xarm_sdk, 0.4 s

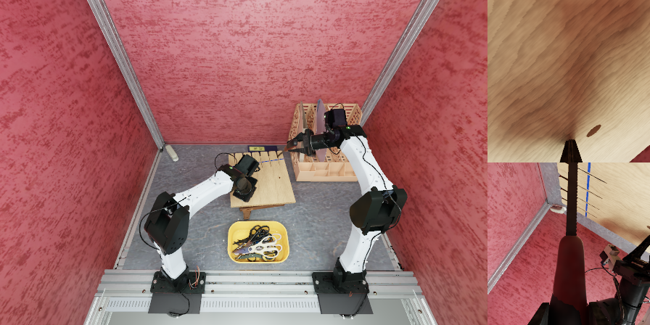R 436 -128 307, 26 82 -50, -84 -7 -54, 29. L 323 28 134, 27 -32 -91, 77 -49 40, 0. Camera -121 62 885, 63 0 -77, 0 -100 0
right.set_servo_cartesian([435.7, -127.8, 307.5, -132.9, 42.4, -49.6])
right.set_gripper_position(269)
left.set_servo_cartesian([322.7, 28.3, 134.0, 156.1, 6.5, 54.7])
left.set_gripper_position(0)

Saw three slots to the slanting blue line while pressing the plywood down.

right.set_servo_cartesian([421.9, -128.3, 314.3, -134.6, 43.4, -50.8])
right.set_gripper_position(0)
left.set_servo_cartesian([320.2, 29.9, 122.5, 157.9, 6.5, 55.0])
